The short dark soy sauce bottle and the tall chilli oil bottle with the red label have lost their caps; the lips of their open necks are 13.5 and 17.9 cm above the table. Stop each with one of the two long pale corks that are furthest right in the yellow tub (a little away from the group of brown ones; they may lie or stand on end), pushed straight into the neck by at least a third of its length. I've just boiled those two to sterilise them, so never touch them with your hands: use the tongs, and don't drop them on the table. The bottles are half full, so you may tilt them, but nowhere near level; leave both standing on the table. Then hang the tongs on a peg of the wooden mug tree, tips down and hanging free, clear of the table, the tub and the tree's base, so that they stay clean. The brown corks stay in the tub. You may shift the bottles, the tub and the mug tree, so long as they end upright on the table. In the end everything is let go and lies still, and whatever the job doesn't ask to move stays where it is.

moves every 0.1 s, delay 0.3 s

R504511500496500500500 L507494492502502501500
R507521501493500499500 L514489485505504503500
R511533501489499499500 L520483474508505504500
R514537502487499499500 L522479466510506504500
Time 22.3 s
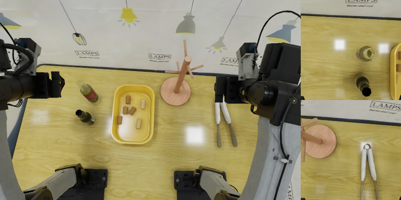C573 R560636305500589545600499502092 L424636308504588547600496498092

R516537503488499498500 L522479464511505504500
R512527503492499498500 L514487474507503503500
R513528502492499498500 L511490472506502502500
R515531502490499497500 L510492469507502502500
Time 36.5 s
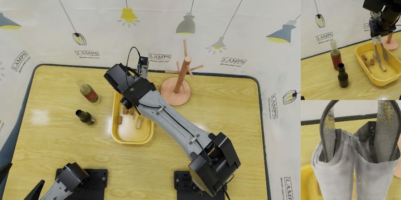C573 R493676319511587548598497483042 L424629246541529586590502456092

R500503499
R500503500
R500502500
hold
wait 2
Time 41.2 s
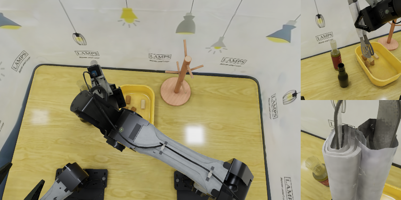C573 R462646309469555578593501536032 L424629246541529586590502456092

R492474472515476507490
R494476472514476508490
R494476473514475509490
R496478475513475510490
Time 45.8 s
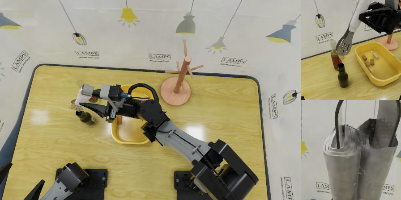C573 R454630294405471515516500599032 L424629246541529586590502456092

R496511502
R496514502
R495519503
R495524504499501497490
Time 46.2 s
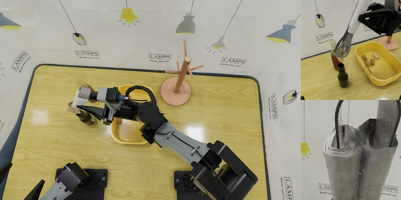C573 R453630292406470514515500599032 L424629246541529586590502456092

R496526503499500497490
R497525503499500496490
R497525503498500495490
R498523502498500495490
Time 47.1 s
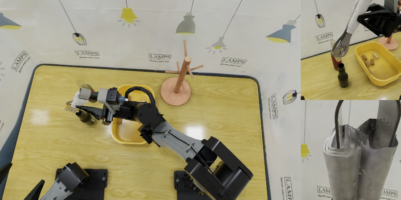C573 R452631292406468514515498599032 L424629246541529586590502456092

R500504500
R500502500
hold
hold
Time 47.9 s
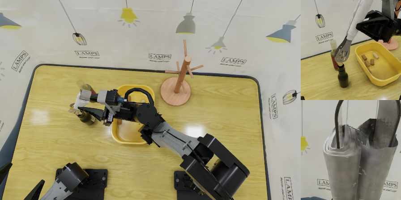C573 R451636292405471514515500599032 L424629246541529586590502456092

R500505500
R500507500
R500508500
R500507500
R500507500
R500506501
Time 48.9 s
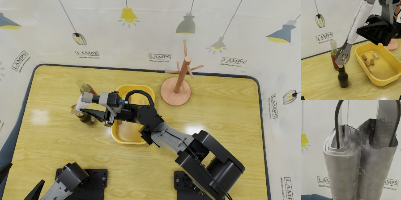C573 R451639292405471514515500599032 L424629246541529586590502456092

R500500500500500500509
hold
R501501499
R502501499
R502503500
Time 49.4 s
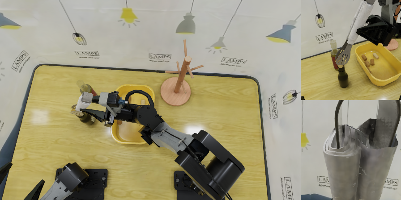C573 R451639292405471514515500599032 L424629246541529586590502456092

R502503500
R501503500
R501504500
R500505500
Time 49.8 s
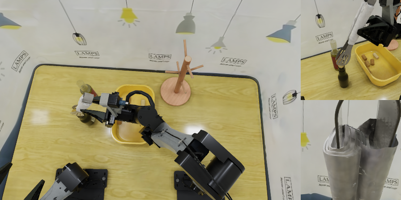C573 R452640292405471514515499599033 L424629246541529586590502456092

R500505500
R500505500
R500504500
R500504500
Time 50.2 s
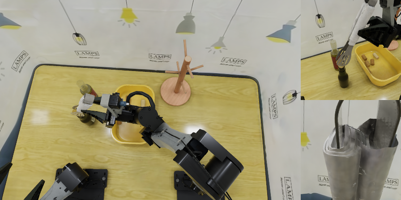C573 R452640291406470514515499599033 L424629246541529586590502456092

R500503501
R500503500
R500503501
R500503501
R500502501
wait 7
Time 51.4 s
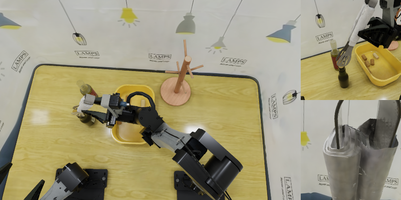C573 R452641291406470514515499599033 L424629246541529586590502456092

hold
R500500500500500500514
R500500500500500500507
hold
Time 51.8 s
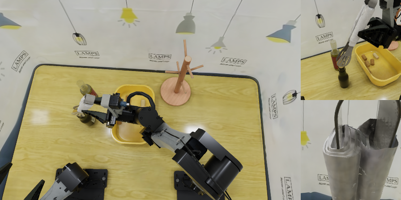C573 R452641292405471514515499599033 L424629246541529586590502456092

R500496500501501501495
R500496500
R500497500
R500496500
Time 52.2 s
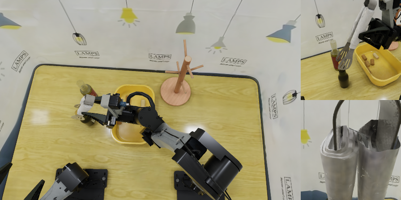C573 R452642291405472514514500599042 L424629246541529586590502456092

R500484502502500503500
R501471502503500505500
R507461503503505501500
R514451503502509498500
R518450504504514497500
R516456508505518495500
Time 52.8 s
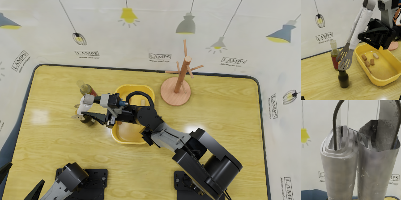C573 R451643292404475514514502599042 L424629246541529586590502456092

R511469512504521492500
R509473515504522491500
R508472515504522492500
R508471517504522492500
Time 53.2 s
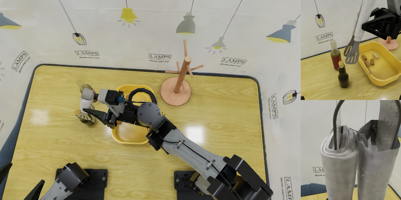C573 R456638294405493529529506595042 L424629246541529586590502456092

R509474520502522492500
R509475521501522492500
R510477523500522492500
R511478524499522493500
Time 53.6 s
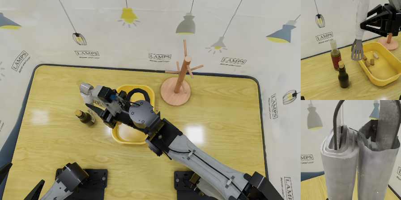C573 R458639297413512547548503588042 L424629246541529586590502456092

R512481527498522493500
R511487529496522493500
R511493530493522493500
R513495531492522494500
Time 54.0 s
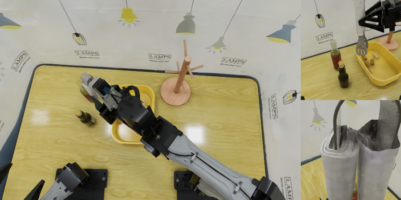C573 R462639304428528563565499576042 L424629246541529586590502456092

R515494532491522495500
R517494534491523497500
R521496537491524498500
R523498538491524498500
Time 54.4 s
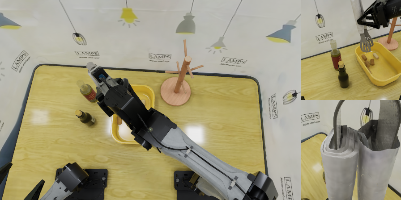C573 R465644311447547570578495562042 L424629246541529586590502456092

R525501538490523499500
R526501538490523500500
R517496527494517502500
R517496525495516502500
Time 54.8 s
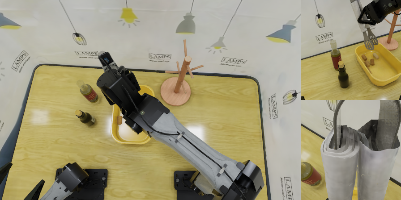C573 R472648320466561572588494547041 L424629246541529586590502456092

R519499525493516501500
R518498525495515502500
R516501523496514502500
R513502518496512502500
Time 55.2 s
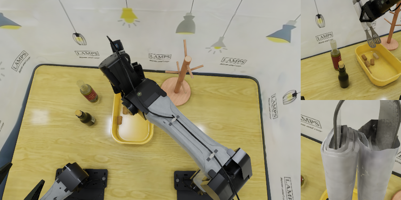C573 R480653327482571568595495531041 L424629246541529586590502456092

R512501518497511502500
R510500516498510502500
R505500512500507502500
R501500509501505503500
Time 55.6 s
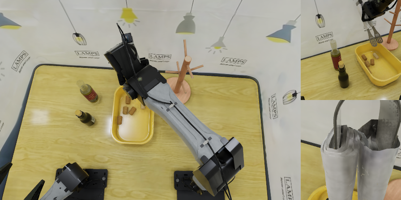C573 R487657333493578562598495518041 L424629246541529586590502456092

R500500507502503502500
R500502507502503502500
R501506505501503501500
R502510503
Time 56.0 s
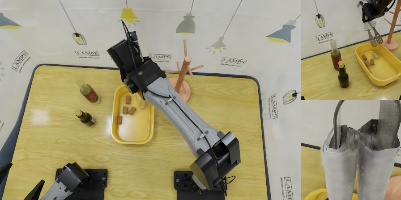C573 R488659335495579561599496514041 L424629246541529586590502456092

R503510503
R503507503
R502504504
R502502504
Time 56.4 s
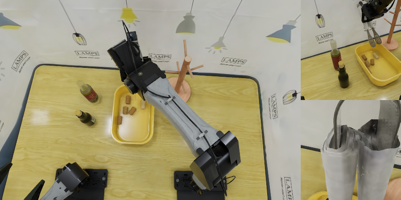C573 R488660336494578562599496514041 L424629246541529586590502456092

R502501504
R502501504
R502501504
R502502503
R502502502
R501501501
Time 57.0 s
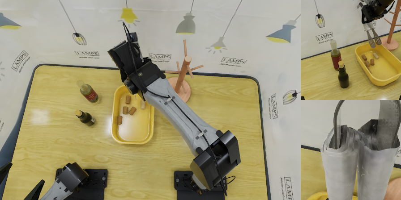C573 R488661336494578562599496514041 L424629246541529586590502456092

hold
hold
hold
hold
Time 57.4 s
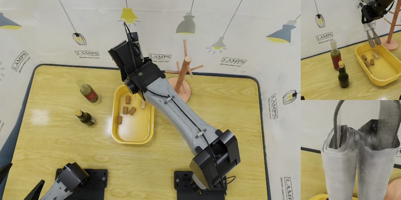C573 R489662336495578562599497512041 L424629246541529586590502456092

R502505500
R503512499
R504517498
R503514497
R501509498
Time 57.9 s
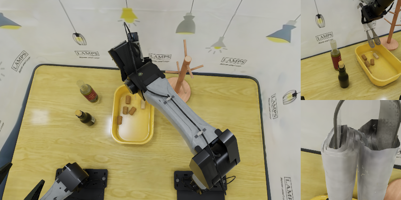C573 R489664337496578562599497511041 L424629246541529586590502456092

R500505498
R500503498
R500503498
R500504498
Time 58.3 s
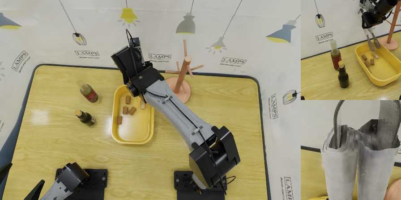C573 R490670336496579562599496511041 L424629246541529586590502456092

R500505498
R500503498
hold
R500498499
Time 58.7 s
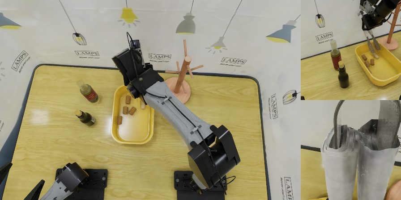C573 R490672336496579562599496511041 L424629246541529586590502456092

R499497499
R500496499
R500496499
R499496499
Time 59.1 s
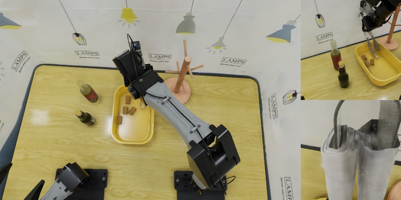C573 R490673336496579562599496511041 L424629246541529586590502456092

R500497499
R500497499
R500496499
R499495500
R499495500
R499495500
R499495500
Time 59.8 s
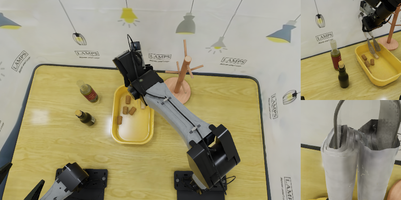C573 R490674336496579562599496511041 L424629246541529586590502456092

R499500500
R498504500
R499509500
R500510499
R500511498
R500511499
R500514498
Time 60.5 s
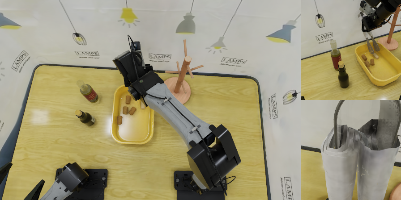C573 R490674337495578563599497511041 L424629246541529586590502456092

R500513499
R500511499
R500509499
R500508499
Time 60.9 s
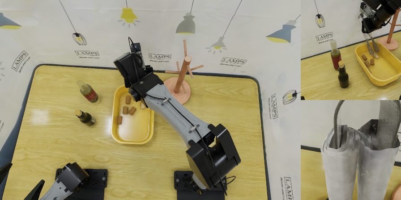C573 R490676336495577563599497511041 L424629246541529586590502456092

R500508499
R500507499
R499506499
R499506500
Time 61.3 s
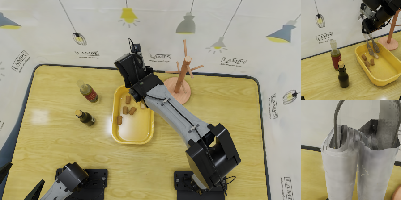C573 R490677336495577563599497511041 L424629246541529586590502456092

R499505500
R499505500
R499505499
R499503499
R499502500
hold
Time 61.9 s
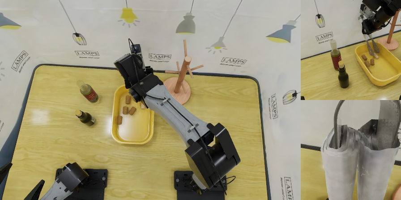C573 R490678336496578563599496511041 L424629246541529586590502456092

hold
hold
hold
hold
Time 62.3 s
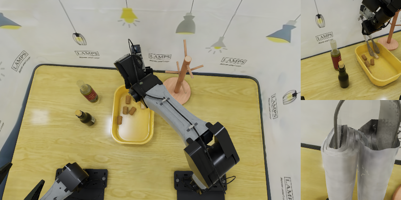C573 R490678336496578562599496511041 L424629246541529586590502456092

R500501499
R500503499
R500504499
R500503499
R500502499500500500482
R500502499500500500482
R500502499500500500490
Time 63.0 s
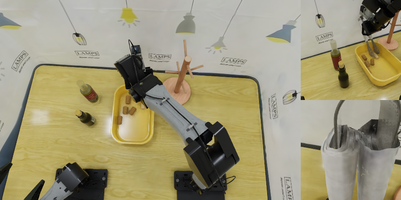C573 R490679336496578562599497511041 L424629246541529586590502456092

R501502499500500500492
R501501499500500500492
R501501499500500500492
R498489500501500501490
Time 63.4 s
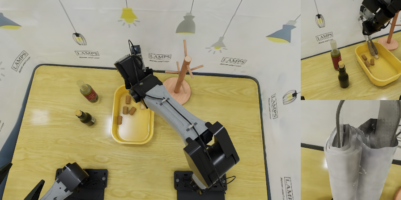C573 R489679336495578563599497512032 L424629246541529586590502456092

R495476502503500503490
R495452501503500503490
R494429501504500503490
R490430506508500506490
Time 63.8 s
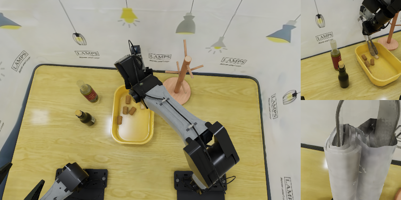C573 R490679336496578562599496512032 L424629246541529586590502456092

R480430502515495509490
R475434491517490508490
R469433484521486507490
R469434481523484507490
